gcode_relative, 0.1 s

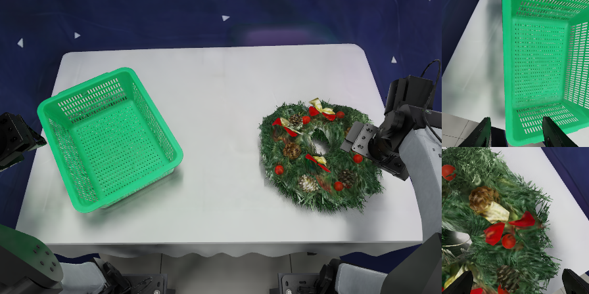R 278 -337 131, 24 -21 -95, -55 -83 4, 92. L 261 385 209, 34 -11 -93, 49 -83 28, 54. Camera -4 3 747, 44 0 -90, 0 -100 0

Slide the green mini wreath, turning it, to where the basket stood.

T1 G91 G1 X0.0 Y0.0 Z0.0 A0.0 B0.0 C0.0 S92.2
T2 G91 G1 X0.0 Y0.0 Z0.0 A0.0 B0.0 C0.0 S53.5
